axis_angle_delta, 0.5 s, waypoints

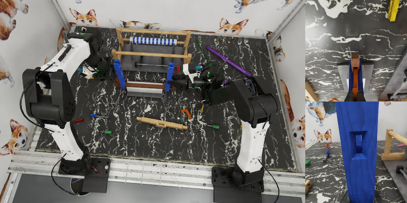R 376 -14 114, 0 100 1, 100 0 1, 22. L 372 239 97, 3 -32 -95, 100 1 3, 6. Camera -33 35 801, 40 3 -92, 8 -100 1

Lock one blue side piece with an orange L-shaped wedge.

right position: -0.1 -0.1 -0.3; rotation: -0.41 0.91 -0.08 1.1; gripper: 0.0
left position: 0.1 0.3 -1.1; rotation: -0.16 0.28 0.95 1.4; gripper: 0.0
